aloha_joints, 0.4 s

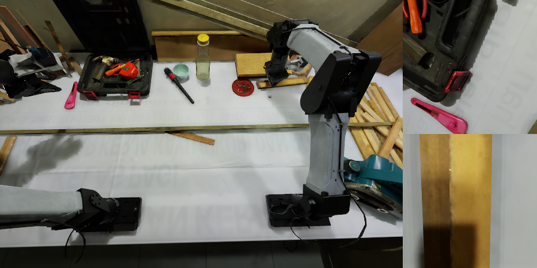R joints 3 152 137 -73 18 86, 516 -337 29, 5 -31 -95, -99 -11 -2, 23. L joints 30 99 90 -61 20 96, 369 459 204, 45 -13 -88, -84 -38 -38, 35. Camera 63 10 539, 36 -1 -93, -2 -100 0
[0.531, 1.727, 1.568, -1.057, 0.353, 1.670, 0.37, 0.048, 2.646, 2.387, -1.272, 0.319, 1.504, 0.25]

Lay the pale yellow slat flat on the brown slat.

[0.531, 1.727, 1.568, -1.057, 0.353, 1.670, 0.38, 0.048, 2.645, 2.397, -1.264, 0.348, 1.521, 0.12]
